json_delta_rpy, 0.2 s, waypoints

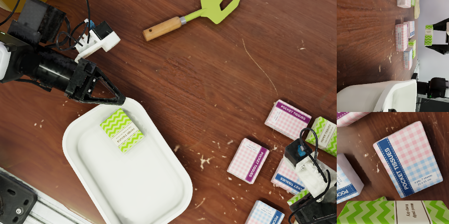R 270 -231 84, 3 8 -100, 90 -44 0, 63. L 262 155 75, 12 -94 -32, -4 -33 94, 4. Camera 157 -6 760, 18 10 -98, 49 -87 0

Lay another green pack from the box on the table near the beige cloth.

{"right": {"position": {"x": 13.6, "y": -27.3, "z": -18.8}, "rotation": {"roll": 2.5, "pitch": 0.2, "yaw": 16.4}, "grip": 0.51}, "left": {"position": {"x": -0.5, "y": 4.0, "z": -9.6}, "rotation": {"roll": 2.7, "pitch": 1.0, "yaw": 1.1}}}
